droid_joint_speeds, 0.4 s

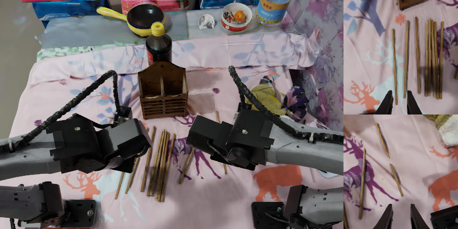R joints 65 75 54 -68 22 81, 143 -151 119, 34 -15 -93, -28 -96 5, 27. L joints -67 67 48 -59 -17 -53, 132 131 117, 35 -6 -94, -20 -98 -1, 21. Camera -89 -3 733, 48 1 -87, 1 -100 -1

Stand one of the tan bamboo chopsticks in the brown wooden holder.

[0.04, 0.04, -0.01, 0.03, 0.01, 0.08, 0.72, -0.36, 0.51, -0.36, 0.77, -0.10, -0.34, 0.78]
